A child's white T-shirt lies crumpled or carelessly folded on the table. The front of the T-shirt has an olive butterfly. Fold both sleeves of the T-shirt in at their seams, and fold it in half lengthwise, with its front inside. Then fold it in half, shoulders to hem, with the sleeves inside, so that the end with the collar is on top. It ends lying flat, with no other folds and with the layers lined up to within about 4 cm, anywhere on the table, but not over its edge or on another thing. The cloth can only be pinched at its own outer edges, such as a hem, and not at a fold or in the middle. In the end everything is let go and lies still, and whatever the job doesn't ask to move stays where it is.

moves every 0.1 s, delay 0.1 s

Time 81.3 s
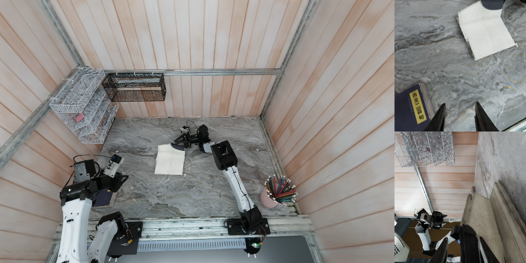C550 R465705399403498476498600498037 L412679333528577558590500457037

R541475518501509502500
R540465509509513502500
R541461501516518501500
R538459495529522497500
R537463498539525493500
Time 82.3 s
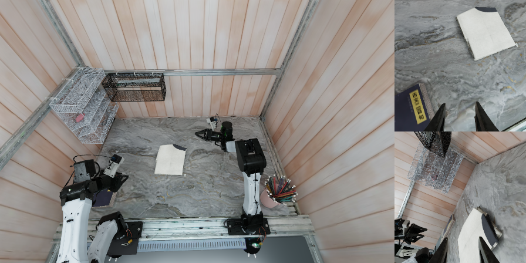C550 R502682405406512533529580553037 L412679333528577558590500457037

R549522483521506452500
R549550477510498448500
R550559474504491445500
R550526480508483446500
R549489486513475448500
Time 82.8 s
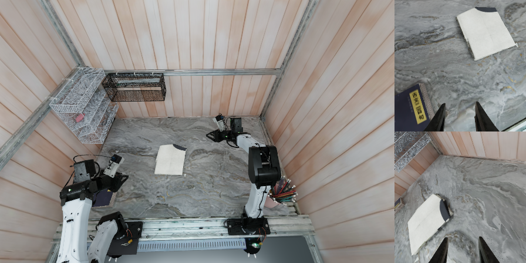C550 R521689402427554542565536567037 L412679333528577558590500457037

R539474487512474458500
R531480482506476466500
R518502476497484478500
R509513478492490488500
R503513483492494495500
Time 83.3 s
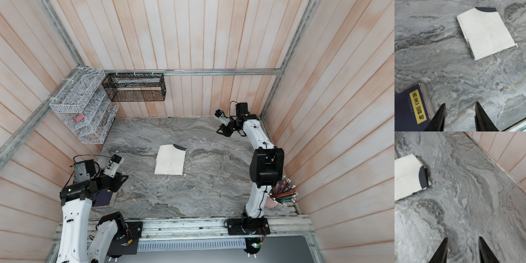C550 R532678402444573539556498583037 L412679333528577558590500457037

R501507490495497499500
R499501495497498500500
R499498497
R498498498
R498498499
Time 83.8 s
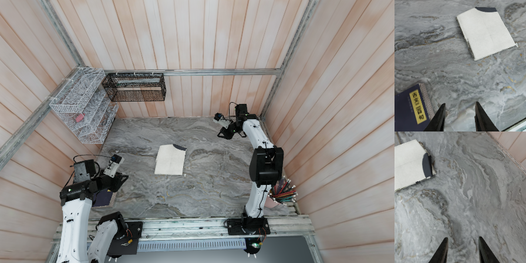C550 R533681399446577533552500585037 L412679333528577558590500457037

R498499500
hold
R498499500
R498498500
R498498500
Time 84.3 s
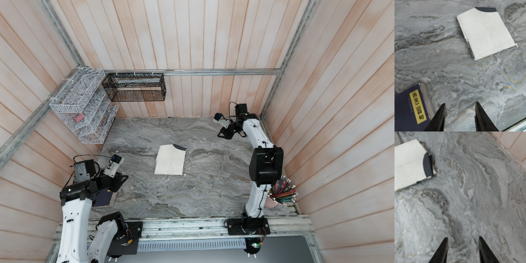C550 R532681399446577533552501585037 L412679333528577558590500457037

R499498500
hold
hold
hold
hold
hold
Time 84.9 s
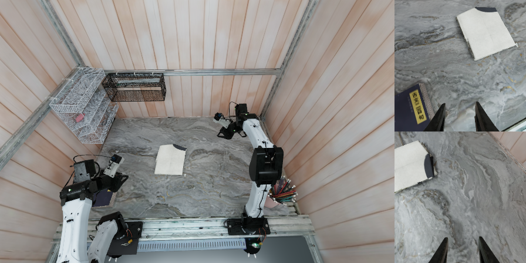C550 R532681399445577532552501585037 L412679333528577558590500457037

hold
hold
hold
hold
hold
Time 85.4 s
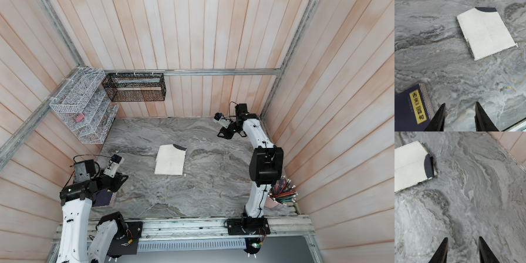C550 R532681399445577533552501585037 L412679333528577558590500457037

hold
hold
hold
hold
hold
